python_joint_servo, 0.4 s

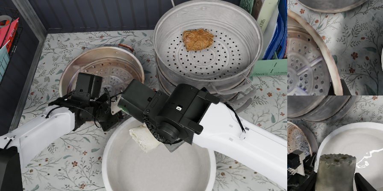R joints 60 105 105 -75 18 109, 245 17 208, 38 7 -92, -71 -62 -34, 61. L joints -14 92 52 -22 18 46, 340 163 61, 35 -42 -84, -87 -47 -12, 8. Camera 3 1 793, 48 11 -87, 6 -99 -10
right.servo_j([1.050, 1.840, 1.839, -1.303, 0.312, 1.897])
right.gripper.move(0.061)
left.servo_j([-0.236, 1.607, 0.900, -0.391, 0.318, 0.808])
left.gripper.move(0.008)

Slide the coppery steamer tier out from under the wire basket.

right.servo_j([1.078, 2.003, 1.755, -1.213, 0.362, 1.969])
right.gripper.move(0.027)
left.servo_j([-0.254, 1.616, 0.917, -0.417, 0.322, 0.809])
left.gripper.move(0.003)
